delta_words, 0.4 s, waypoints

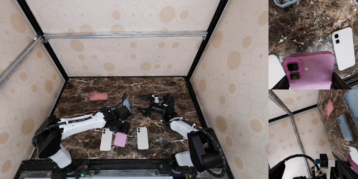R 30 674 450, -89 14 42, 0 94 -33, 94. L -76 791 328, 20 97 15, 95 -15 -27, 71. Camera 885, 0 77 64, 100 0 0

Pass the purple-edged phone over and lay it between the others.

R right 0 open 1 L left 5 down 26 near 13 tipnear 11 ccw 15 tipleft 13 close 12
